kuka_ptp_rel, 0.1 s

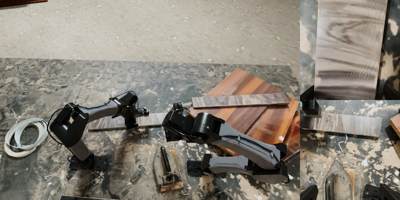R joints 69 67 79 -84 18 53, 124 -129 235, 38 14 -91, 24 -97 -5, 87. L joints -37 98 56 -33 16 38, 246 81 21, 4 -35 -94, -98 -21 4, 92. Camera -116 -23 897, 51 2 -86, 4 -100 0

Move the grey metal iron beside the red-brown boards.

R: PTP_REL {A1 4.25, A2 0.25, A3 -0.94, A4 -0.17, A5 0.56, A6 3.64}
R: GRIP(85.7)
L: PTP_REL {A1 0.36, A2 -0.67, A3 1.22, A4 -2.02, A5 0.27, A6 0.25}
L: GRIP(91.9)
